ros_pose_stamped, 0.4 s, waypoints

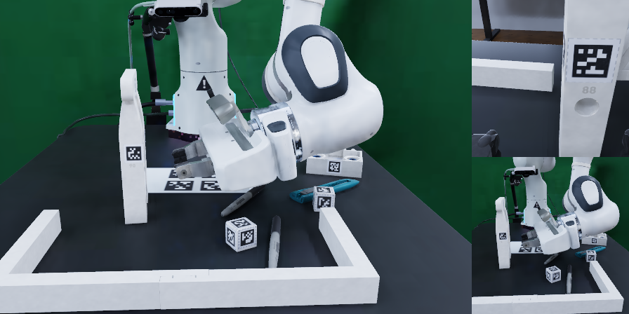R 475 -41 89, 9 -97 -22, -100 -10 1, 50. Camera 1059 -27 279, -95 9 -30, 10 100 1
pose: {position: {x: 0.4755, y: -0.0414, z: 0.0893}, orientation: {x: 0.580, y: -0.525, z: 0.459, w: 0.421}}
gripper: {position: 0.0498}

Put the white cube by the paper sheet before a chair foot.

pose: {position: {x: 0.5164, y: 0.0588, z: 0.0789}, orientation: {x: 0.750, y: -0.507, z: 0.347, w: 0.246}}
gripper: {position: 0.0554}
